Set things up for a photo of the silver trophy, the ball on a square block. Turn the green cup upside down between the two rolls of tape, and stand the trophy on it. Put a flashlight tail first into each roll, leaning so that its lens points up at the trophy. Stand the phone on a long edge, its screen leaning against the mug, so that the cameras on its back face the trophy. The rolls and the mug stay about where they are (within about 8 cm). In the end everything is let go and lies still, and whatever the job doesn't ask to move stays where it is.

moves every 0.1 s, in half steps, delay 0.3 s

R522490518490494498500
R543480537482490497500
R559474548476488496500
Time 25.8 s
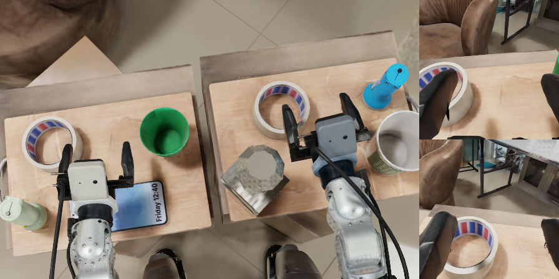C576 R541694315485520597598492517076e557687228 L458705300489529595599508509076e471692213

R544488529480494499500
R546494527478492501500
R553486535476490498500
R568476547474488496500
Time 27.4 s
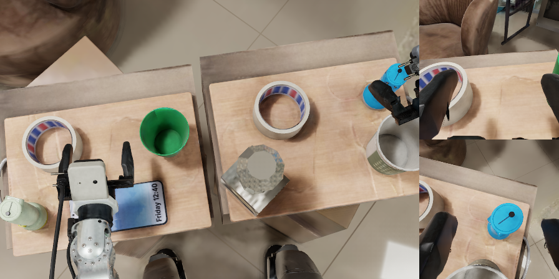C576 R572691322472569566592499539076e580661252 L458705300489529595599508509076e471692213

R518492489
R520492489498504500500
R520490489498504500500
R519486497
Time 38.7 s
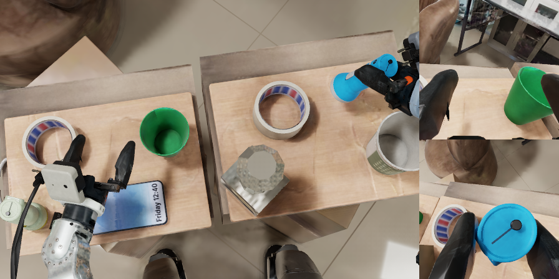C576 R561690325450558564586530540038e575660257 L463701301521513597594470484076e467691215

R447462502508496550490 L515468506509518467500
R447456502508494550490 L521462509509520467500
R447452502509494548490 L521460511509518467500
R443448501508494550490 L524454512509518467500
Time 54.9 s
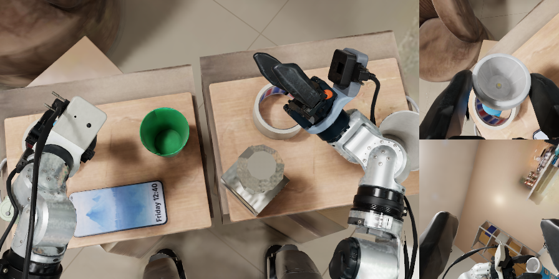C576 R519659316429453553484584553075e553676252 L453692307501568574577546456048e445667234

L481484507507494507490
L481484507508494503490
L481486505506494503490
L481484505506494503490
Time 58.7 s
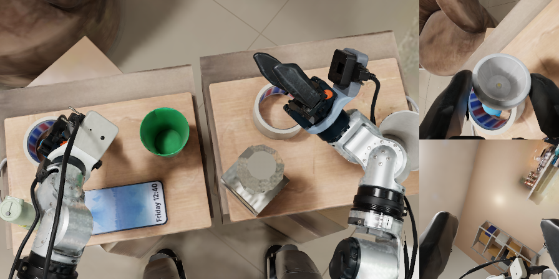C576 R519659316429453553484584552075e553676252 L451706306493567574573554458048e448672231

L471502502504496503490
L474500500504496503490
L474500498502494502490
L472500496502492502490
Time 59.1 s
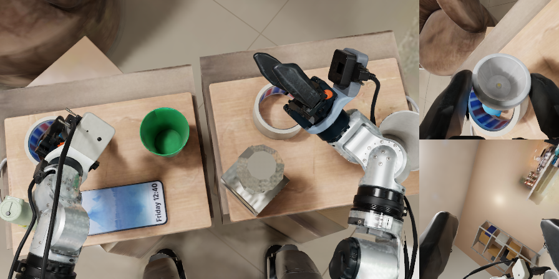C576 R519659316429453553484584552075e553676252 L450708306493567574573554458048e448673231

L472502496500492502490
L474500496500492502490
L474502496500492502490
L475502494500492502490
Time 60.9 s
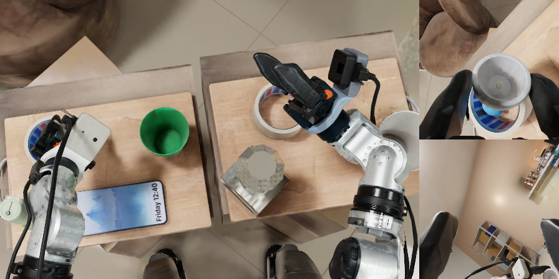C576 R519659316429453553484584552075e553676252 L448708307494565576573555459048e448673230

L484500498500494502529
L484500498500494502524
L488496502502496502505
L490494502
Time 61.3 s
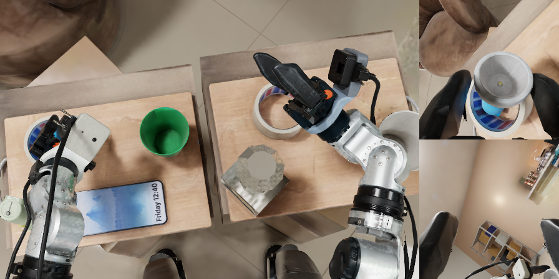C576 R519659316429453553484584552075e553676252 L448708307493566575573555459061e448673230

L490494502
L490492502
L497468467502498498500
L505444432503498494500
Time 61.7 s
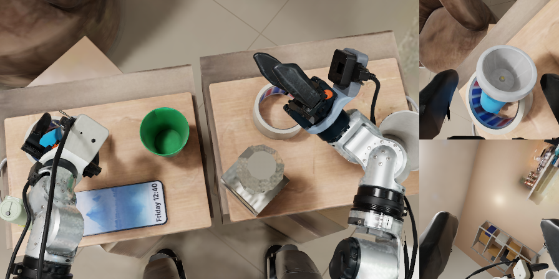C576 R519659316429453553484584552075e553676252 L447709306492566575573555459075e447673229

L524454425507498479500
L538476439513498466500
L541500458515494458500
L539504472517494458500
L548506489515494458500
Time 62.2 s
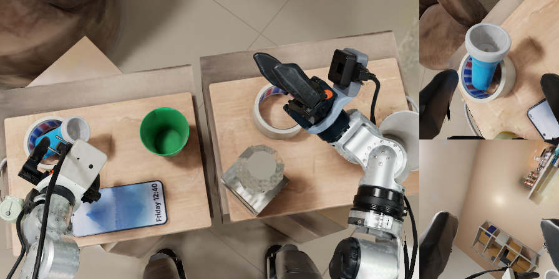C576 R519659316429453553484584552075e553676252 L449705296495568573575551458075e444673222

L555508496513494457500
L565506514510496463500
L560506519507496469500
L552506520504496476500
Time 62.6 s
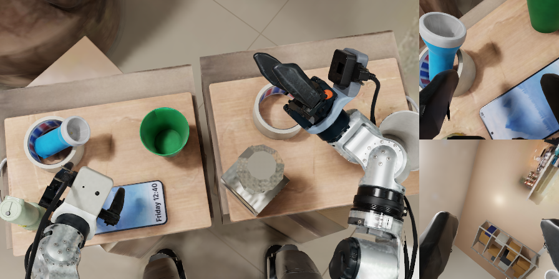C576 R519659316429453553484584552075e553676252 L460710288513563577589527462075e449680212

L534506513500496484500
L528504513500496488500
L524506512500496490500
L525508510500498490500
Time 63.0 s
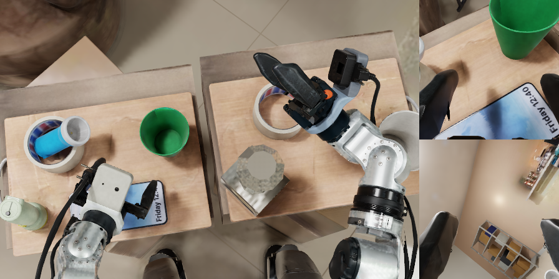C576 R519659316429453553484584552075e553676252 L471711291524556579593511464075e455685213

L519506507499498492500
L515502506501498492500
L513500506501498494500
L513500508501498494500
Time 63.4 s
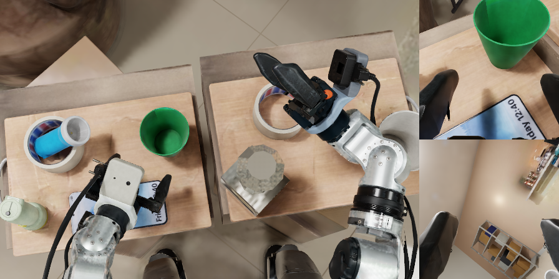C576 R519659316429453553484584552075e553676252 L477711293527555579594505465075e458687215

L513500508501498494500
L513502506501498494500
L508502503
L504500503
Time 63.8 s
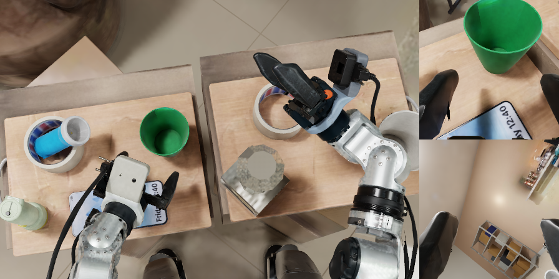C576 R519659316429453553484584552075e553676252 L479712294528554579594502465075e460688216

hold
hold
L507510521
L513522536
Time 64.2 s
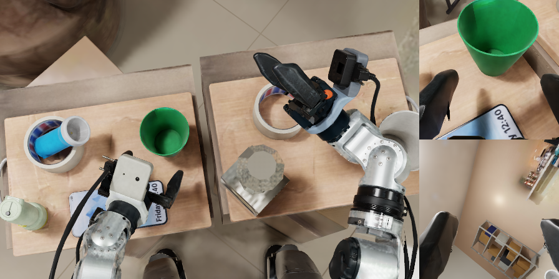C576 R519659316429453553484584552075e553676252 L481712294529554579594499466075e461688217

L510522530
L502524525
L504522527
L508520530
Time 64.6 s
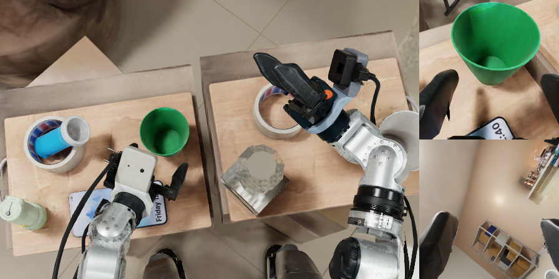C576 R519659316429453553484584552075e553676252 L483714298530553579594498466075e463688220

L505518521
L503514517
L504510515
L504508515
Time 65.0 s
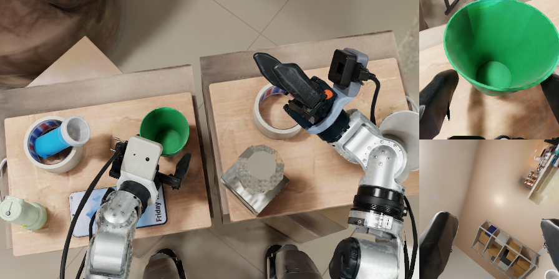C576 R519659316429453553484584552075e553676252 L484717303529553579594498466075e465688224

L504508515
L504506511
L504506511
L504504511
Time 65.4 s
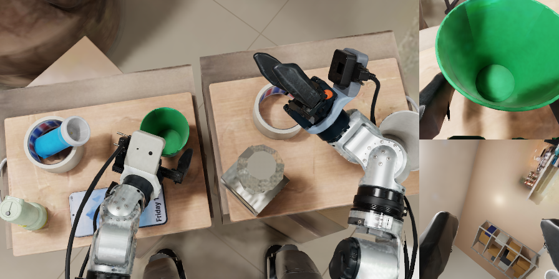C576 R519659316429453553484584552075e553676252 L484719305529553579594498467075e466687226

L503502509
L501500504
hold
L502496502
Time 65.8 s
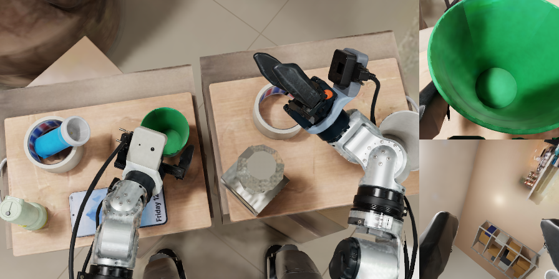C576 R519659316429453553484584552075e553676252 L485721307529553579594498467075e467687228

L502496502
L502496502
L502496502
L502496502
L502496502
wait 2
L502498500500502500460
L502498500500502500460
L502500500500502500460
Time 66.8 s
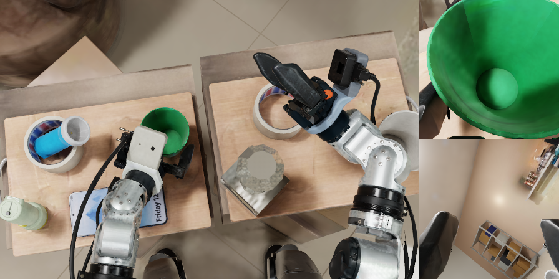C576 R519659316429453553484584552075e553676252 L485721307529553579594499467075e467687228

L498500500500500500460
L498500500500500500460
hold
hold
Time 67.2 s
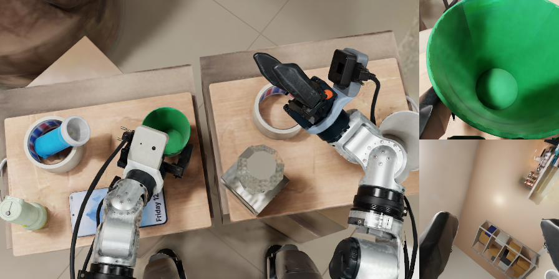C576 R519659316429453553484584552075e553676252 L485721307530553579594499466068e467687228

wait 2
R498498500505502497500 L498472500
R498498500507502495500 L498444500
R498496502509504491500 L498428500501500492490
R498496502509504491500 L500426500500500484490
R498494502510506489500 L502448500500502472490
R500492502510506489500 L502468498500504462490
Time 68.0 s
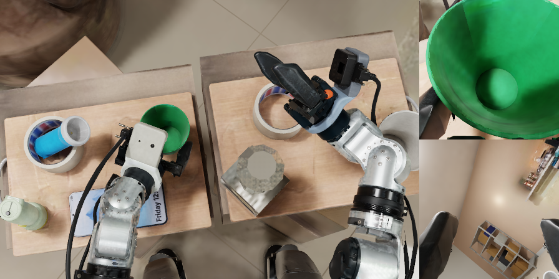C576 R519659316429453553485583554075e553676252 L485715307530553579594500465068e466686228

R498494502510506489500 L500486498501504454490
R498496502510504489500 L498494500501504452490
R498496502510506489500 L498498500499504451490
R498496502510504489500 L500498500501504452490
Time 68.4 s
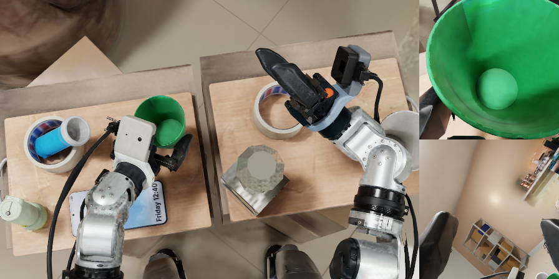C576 R519658317428454552491580559075e553676252 L486706307540547579592484463068e464685229

R498492502511506492500 L504492503501502452490
R496496501509504491500 L503488505503502452490
R498492502511506492500 L505482505501504452490
R496494501509504491500 L505478505501504452490
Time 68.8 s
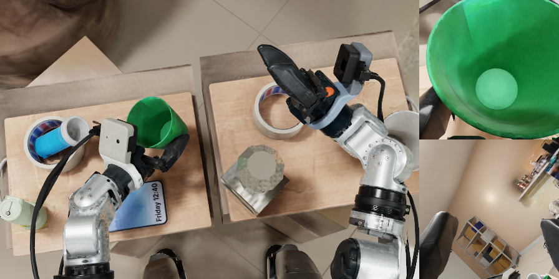C576 R519657317427455552497578563075e553676252 L485706307552536578584463461068e464685229

R498492502511506492500 L509468507501504452490
R496494501511506492500 L513462510501504452490
R498492502511506492500 L516452513499504451490
R496494501511506492500 L518448513499506451490
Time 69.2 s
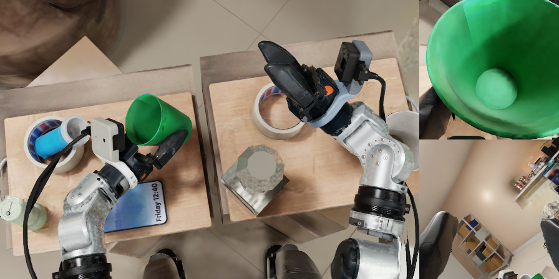C576 R519657317427456551503574567075e553676252 L487703308562517577568440459068e465684232

R494496499511506494500 L524436516497506451490
R496496499513506496500 L527428518497506451490
R494496499510504498500 L529422521497506455490
R494496499510504498500 L527422522498506459490
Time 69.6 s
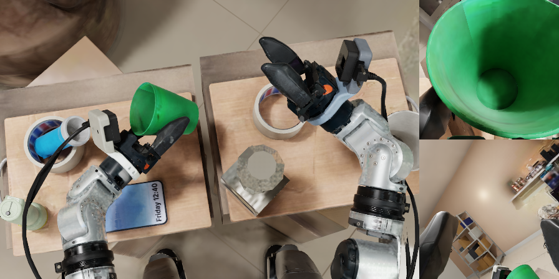C576 R518656318426456551508569572075e553676252 L489695311566499575549424457068e467683236

R492498499508504499500 L524432518499506467490
R492500499508504501500 L524432518499506469490
R492500499508502501500 L526428518497506469490
R494500499508502501500 L529420521497508467490
